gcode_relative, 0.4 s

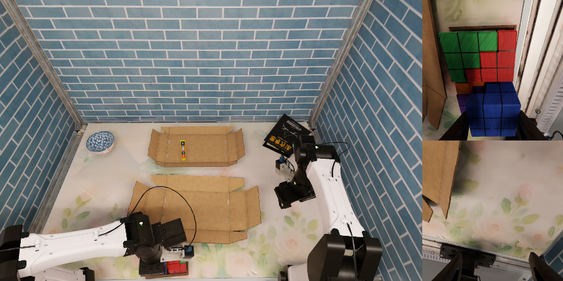R 229 -326 170, -2 1 -100, 33 -94 -1, 73. L 78 95 87, 1 0 -100, -100 -8 -1, 53. Camera -119 -62 895, 64 -1 -77, -1 -100 0

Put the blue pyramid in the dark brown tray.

T1 G91 G1 X0.0 Y0.0 Z0.0 A0.0 B0.0 C0.0 S73.5
T2 G91 G1 X0.9 Y-1.4 Z5.8 A-0.6 B0.8 C0.1 S47.9
